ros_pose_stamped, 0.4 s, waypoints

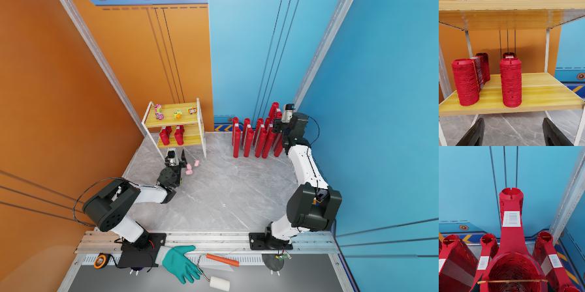R 514 -385 329, 96 -3 -26, -3 -100 0, 36. L 400 174 201, 99 7 12, 7 -100 -1, 58. Camera -54 -62 794, 64 0 -77, 0 -100 0
right_pose: {position: {x: 0.5144, y: -0.3850, z: 0.3291}, orientation: {x: 0.794, y: -0.013, z: 0.608, w: 0.009}}
right_gripper: {position: 0.0358}
left_pose: {position: {x: 0.4002, y: 0.1745, z: 0.2012}, orientation: {x: -0.663, y: -0.019, z: -0.748, w: 0.031}}
left_gripper: {position: 0.0582}

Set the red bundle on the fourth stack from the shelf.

right_pose: {position: {x: 0.5145, y: -0.3827, z: 0.2977}, orientation: {x: 0.794, y: -0.011, z: 0.607, w: 0.006}}
right_gripper: {position: 0.0000}
left_pose: {position: {x: 0.4002, y: 0.1746, z: 0.2011}, orientation: {x: -0.663, y: -0.019, z: -0.748, w: 0.032}}
left_gripper: {position: 0.0584}
